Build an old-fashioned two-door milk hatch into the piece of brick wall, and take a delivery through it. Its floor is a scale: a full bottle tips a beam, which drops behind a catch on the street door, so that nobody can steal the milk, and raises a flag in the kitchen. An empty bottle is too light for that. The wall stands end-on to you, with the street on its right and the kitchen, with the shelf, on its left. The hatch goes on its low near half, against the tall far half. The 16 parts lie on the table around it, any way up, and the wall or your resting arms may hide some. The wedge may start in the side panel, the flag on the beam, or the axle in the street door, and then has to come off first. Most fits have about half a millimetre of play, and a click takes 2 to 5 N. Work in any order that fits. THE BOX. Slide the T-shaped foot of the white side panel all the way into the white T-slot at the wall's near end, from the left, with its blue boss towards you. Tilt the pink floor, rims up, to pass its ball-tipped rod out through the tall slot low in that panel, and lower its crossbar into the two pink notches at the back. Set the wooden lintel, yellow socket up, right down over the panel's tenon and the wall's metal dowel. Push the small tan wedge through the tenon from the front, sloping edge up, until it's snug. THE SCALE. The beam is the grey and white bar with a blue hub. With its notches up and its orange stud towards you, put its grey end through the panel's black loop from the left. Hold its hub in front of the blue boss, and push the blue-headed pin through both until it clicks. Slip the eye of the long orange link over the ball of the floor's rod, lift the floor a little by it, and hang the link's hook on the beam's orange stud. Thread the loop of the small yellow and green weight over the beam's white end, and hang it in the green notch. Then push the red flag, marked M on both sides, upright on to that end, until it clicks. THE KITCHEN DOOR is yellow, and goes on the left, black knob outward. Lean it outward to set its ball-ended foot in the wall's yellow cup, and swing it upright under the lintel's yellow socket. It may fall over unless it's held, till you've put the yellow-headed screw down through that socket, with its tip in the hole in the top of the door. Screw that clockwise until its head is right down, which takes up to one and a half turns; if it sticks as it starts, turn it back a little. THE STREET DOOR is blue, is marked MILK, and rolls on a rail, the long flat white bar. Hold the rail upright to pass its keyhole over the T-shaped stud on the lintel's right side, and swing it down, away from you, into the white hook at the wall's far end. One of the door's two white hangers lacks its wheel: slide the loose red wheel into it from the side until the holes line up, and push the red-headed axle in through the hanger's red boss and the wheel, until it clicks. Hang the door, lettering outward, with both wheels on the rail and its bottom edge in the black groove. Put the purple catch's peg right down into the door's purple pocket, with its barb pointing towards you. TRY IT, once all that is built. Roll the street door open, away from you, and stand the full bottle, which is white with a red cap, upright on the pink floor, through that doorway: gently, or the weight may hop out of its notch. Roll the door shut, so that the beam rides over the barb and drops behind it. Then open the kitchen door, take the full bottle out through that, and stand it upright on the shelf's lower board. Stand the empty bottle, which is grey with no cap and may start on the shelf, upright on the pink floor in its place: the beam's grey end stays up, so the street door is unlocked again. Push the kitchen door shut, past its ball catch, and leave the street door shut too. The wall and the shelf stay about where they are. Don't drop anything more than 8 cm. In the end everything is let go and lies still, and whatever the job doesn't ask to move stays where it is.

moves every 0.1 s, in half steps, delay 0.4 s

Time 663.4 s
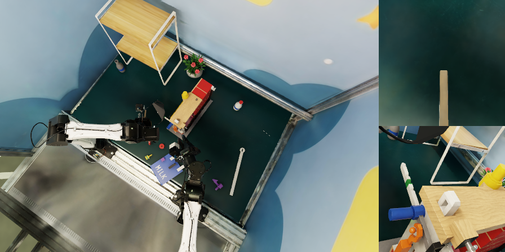C578 R491697278465523591580457542019 L439728308500577564600503496014

R503514498515476493500 L551446446504532500490
R505520497510480496500 L560450450506534501490
R502520496506482498500 L557466459507532503490
R498514494503486498500 L566472458508536505490
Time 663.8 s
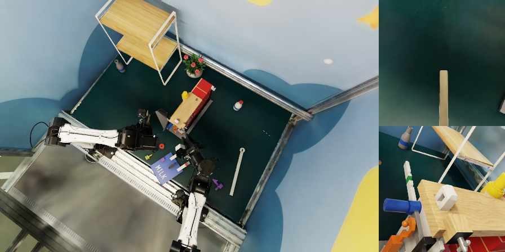C578 R495700280452515586572450549019 L447716298512576564598500481014

R493510493502490499500 L574474456508540505490
R490506492500494500500 L563480465507532503490
R493508493 L566478463507534500490
R494510494 L570478461506534498490
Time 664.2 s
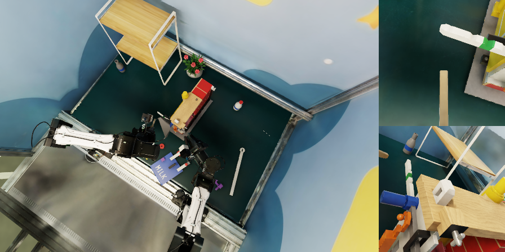C578 R497702281447512584568447551019 L454708291523575562595497469013

R493512493 L565482464503530498490
R494512494 L568482462502528496490
R497510495 L562486463502526496490
R498504497 L560486464502524496490
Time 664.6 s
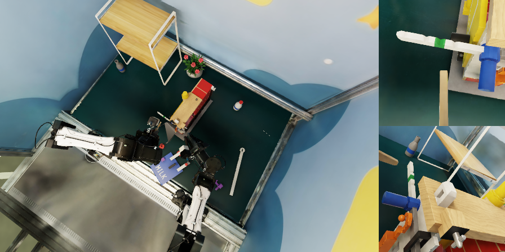C578 R497702281444511582566446552019 L460704287529575560590500456013

L549492473501518494490
L540498484500510496490
L537504495500506496490
L538506504500504496490
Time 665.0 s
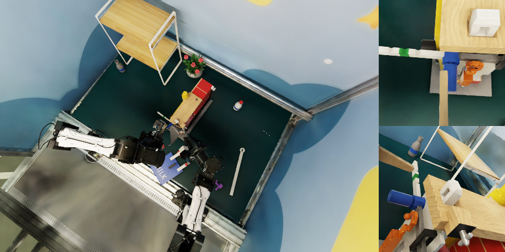C578 R497703280444511582566446553019 L467701284536574557584500446013

L539506506500506496490
L540506510500504496490
L539506509501504494490
L539506506501504494490
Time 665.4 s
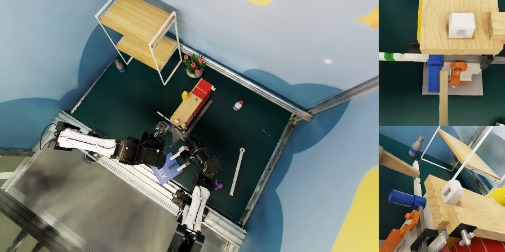C578 R497703280443511582566446553019 L470700282539574555582500442013

L539506506501504494490
L535506504500504496490
L532504499500504496490
L530502495500504496490
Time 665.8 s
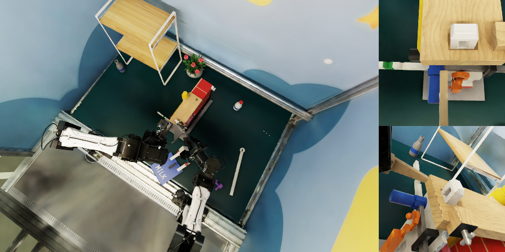C578 R497703280443512582566447553019 L471701285538574555582501442014

L531500492498506494490
L531500492500506493490
L529500493500504493490
L526502496500504496490
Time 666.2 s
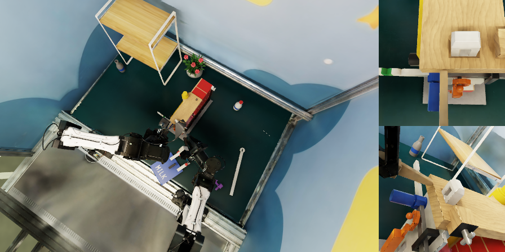C578 R497703280443512582566447553019 L472701286538574556582501443014

L518500495
L513498499
L510496501
L508494502
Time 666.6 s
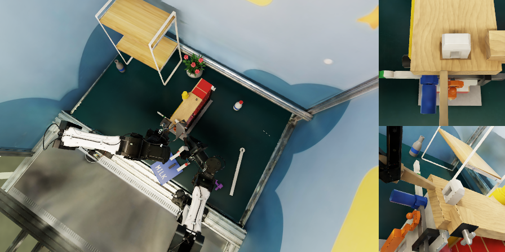C578 R497703280443512582566447553019 L474702286540574555581500441014

L508494502501498494490
L511486498503498493490
L510478494504498491490
L513478499504498491490
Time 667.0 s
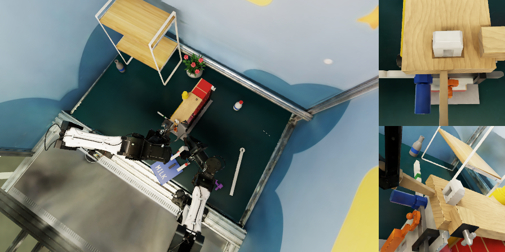C578 R497703280443512582566447553019 L475702285540574554580501440014

L511482510505496492490
L509486518504496495490
L511486521504496495490
L510486520503496493490
L510486520503494493490
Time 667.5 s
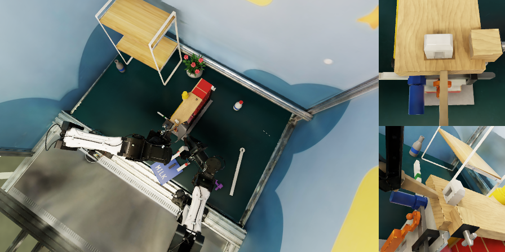C578 R497703280443512582566447553019 L476701284541574553580499439014

L510486520505494492490
L510486520505494492490
L510486520505494492490
L510486520505494492490
